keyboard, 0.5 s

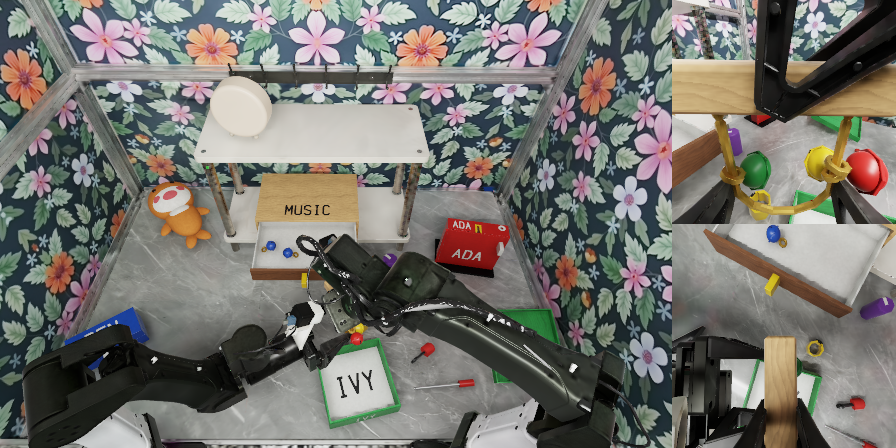R 17 627 343, -26 86 44, 87 1 50, 20. L 10 698 341, 87 2 49, 49 0 -87, 68. Camera 883, 1 76 65, 100 -1 0

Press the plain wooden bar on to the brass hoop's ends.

R> d1 f11 s2 l1 x20 L> f1 x11
